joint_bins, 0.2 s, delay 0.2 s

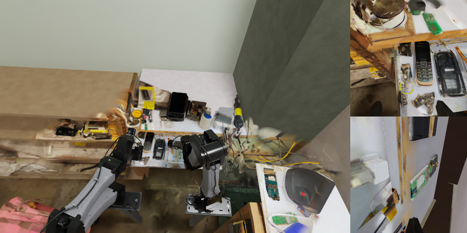R joints 24 110 21 55 22 -78, 355 -116 33, 85 -3 -53, 53 1 85, 0. L joints -18 41 21 -27 -7 -8, 235 163 132, 69 -7 -72, -11 -99 0, 70. Camera -174 -40 1029, 56 1 -83, 6 -100 3

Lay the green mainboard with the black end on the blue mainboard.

127 132 130 129 128 128 0 128 128 128 128 128 128 195
